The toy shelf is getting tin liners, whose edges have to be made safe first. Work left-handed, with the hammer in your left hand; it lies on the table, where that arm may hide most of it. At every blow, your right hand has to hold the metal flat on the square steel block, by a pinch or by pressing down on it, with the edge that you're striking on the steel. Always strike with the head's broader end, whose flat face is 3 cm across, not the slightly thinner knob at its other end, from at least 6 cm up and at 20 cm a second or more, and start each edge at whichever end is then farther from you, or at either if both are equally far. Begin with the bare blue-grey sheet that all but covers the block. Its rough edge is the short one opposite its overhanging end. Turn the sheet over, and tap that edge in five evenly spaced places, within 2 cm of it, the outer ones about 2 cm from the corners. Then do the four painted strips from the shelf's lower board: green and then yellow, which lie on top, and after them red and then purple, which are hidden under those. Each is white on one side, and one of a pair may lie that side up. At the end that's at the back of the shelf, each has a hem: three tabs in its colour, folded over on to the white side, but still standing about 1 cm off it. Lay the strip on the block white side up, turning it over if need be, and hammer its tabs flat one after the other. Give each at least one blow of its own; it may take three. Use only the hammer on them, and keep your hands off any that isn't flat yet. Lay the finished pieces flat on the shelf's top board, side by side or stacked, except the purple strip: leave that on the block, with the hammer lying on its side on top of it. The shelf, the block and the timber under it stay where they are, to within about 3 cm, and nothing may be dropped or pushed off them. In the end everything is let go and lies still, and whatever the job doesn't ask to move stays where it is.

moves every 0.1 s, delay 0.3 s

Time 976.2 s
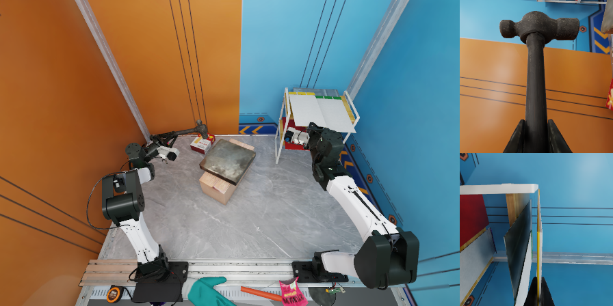C551 R580629392512505599501400505003 L434651403572485568516599504021

R499499508509497500499
R496501508509498500499
R492503509508498500499
R489504508507498500499
R490503508507498500499
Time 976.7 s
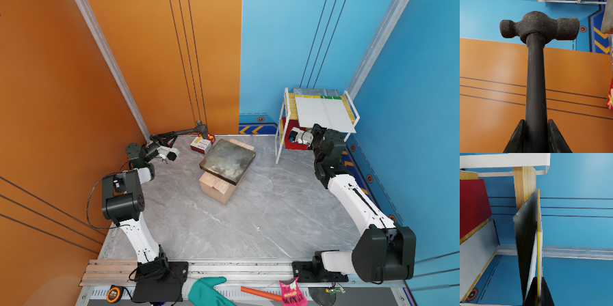C551 R585632394516507598501400507003 L434651403572485568516599504021

R489505507506498500499
R487506507506498500499
R485507507505498500499
R485508508505498500499
R488508508505498500499
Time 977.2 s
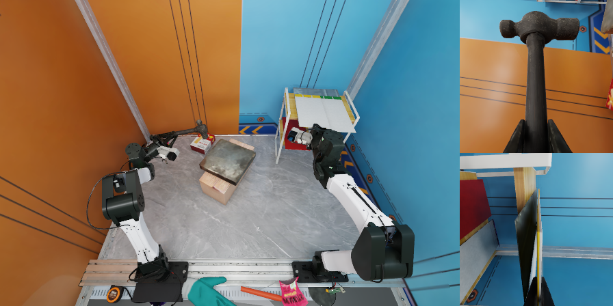C551 R584632394517506598501400506003 L434651403572485568516599504021

R490508507505498500499
R491507507504497500499
R491507506504497500499
R491507507504497500499
R492507507504497500499
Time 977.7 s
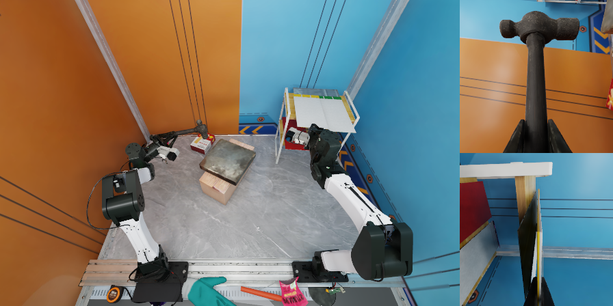C551 R582633395517505598501400505003 L434651403572485568516599504021

R492506506504497500499
R494504504503498500499
R495502502
R496501501
R497500500
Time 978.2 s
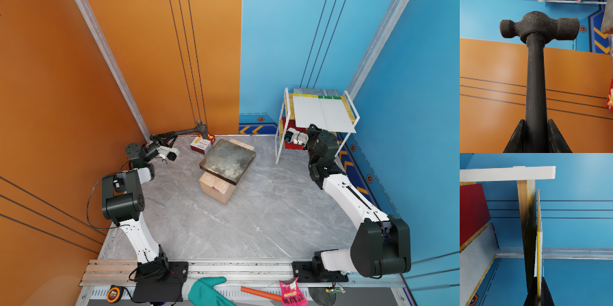C551 R582634396517503599501400503003 L434651403572485568516599504021

R498500500
hold
hold
hold
hold
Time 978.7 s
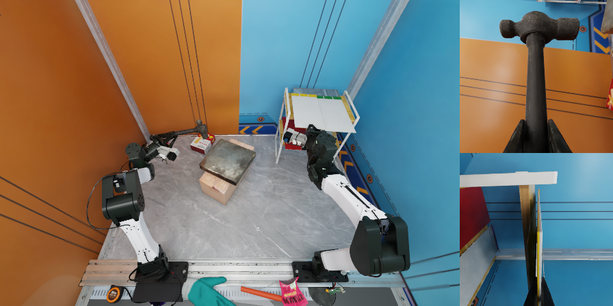C551 R581634396516502599501400501003 L434651403572485568516599504021

hold
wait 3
R500499500500500500540
R500499500500500500540
R501502500499500500540
R501515502494500499540
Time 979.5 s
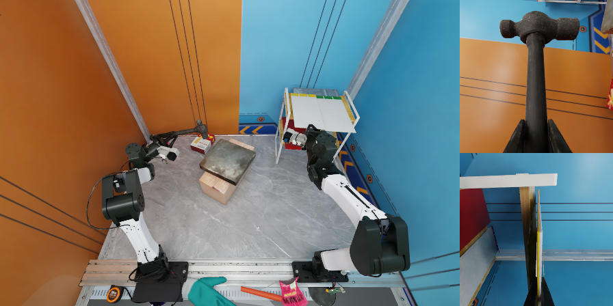C551 R580634396515501599501400501009 L434651403572485568516599504021

R501518502492500499533
R500527504489500499515
R500533505487500499500
R500532505488500499500
R500532505488500499500
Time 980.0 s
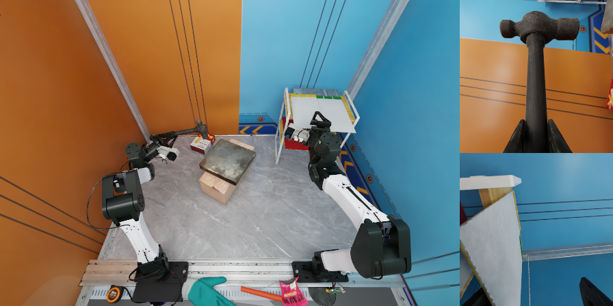C551 R580626395515490598502401490078 L434651403572485568516599504021

R498533492488500499500
R497533478488500499500
R495536465488500499500
R495529460491501499500
R502504465504503500460
R507491472512504502460
R510496485514505502474
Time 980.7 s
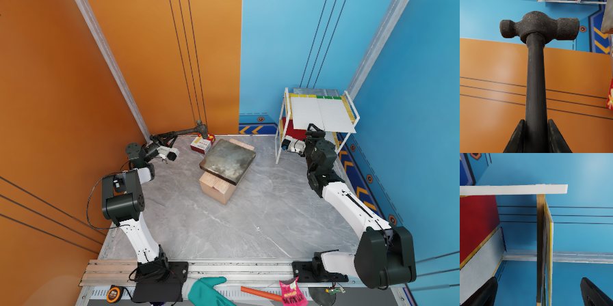C551 R577642389511508599500400508080 L434651403572485568516599504021

R511499494515505502494
R510496499518504502500
R509495501519504503500
R510493505520504503500
R510489508521504503500
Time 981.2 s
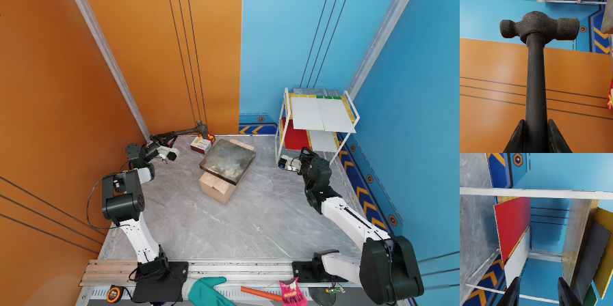C551 R576659381509517598498401517036 L434651403572485568516599504021

R510486514521503503500
R511484517521503503500
R511471513522504503500
R511467515522504502500
R511465516521504502500
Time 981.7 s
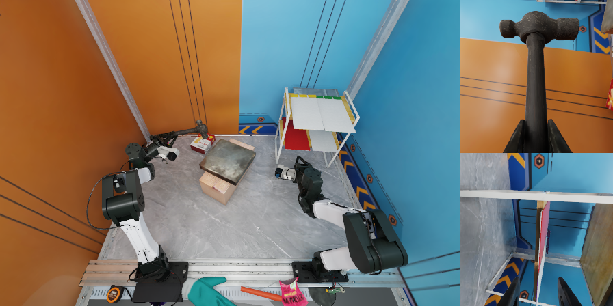C551 R575677383508519598498402519036 L434651403572485568516599504021

R512469518520504502500
R512465515519504502500
R511457516520504502500
R510453517521504502500
R510456518520505502500
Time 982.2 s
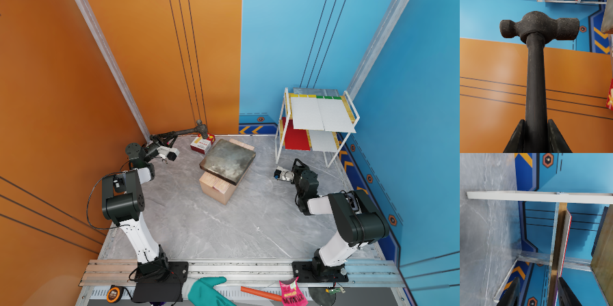C551 R576686387508518598499402518036 L434651403572485568516599504021

R511460516518505502500
R511461514517505501500
R512459514518505501500
R512460514518505501500
R512461513517505501500
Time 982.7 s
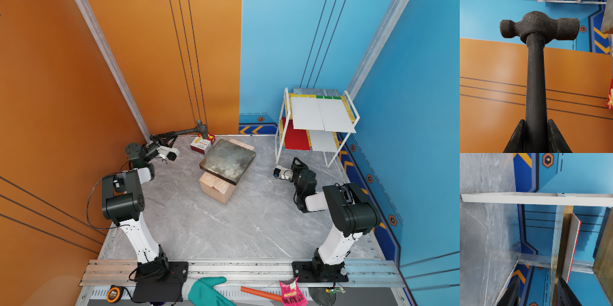C551 R576688390507516599499401516036 L434651403572485568516599504021

R511459510517505501500
R510456509517504501500
R510455508517504501500
R511456508517505501500
R511456508517505501500
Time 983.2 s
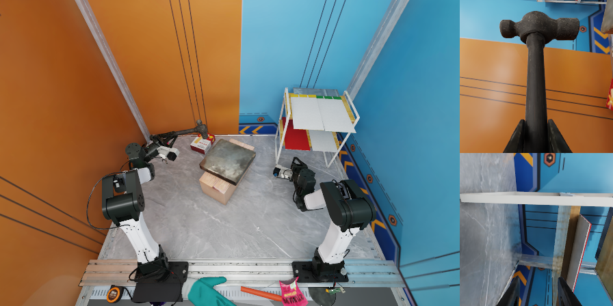C551 R577689392507515599499401515036 L434651403572485568516599504021

R511456508517505501500
R509460506515504501500
R507469503512503501500
R505477500509503501500
R503482500507502500500
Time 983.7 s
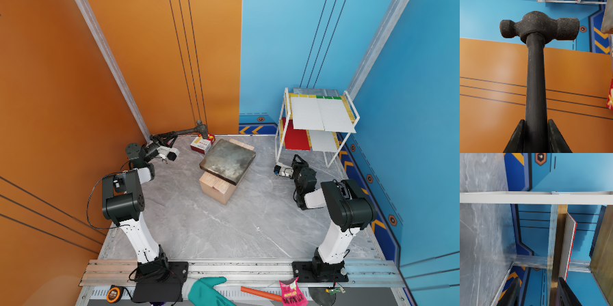C551 R578685394508510599500400510036 L434651403572485568516599504021

R502487499505501500500
R500491500503500500500
R500495499
R500497500
hold
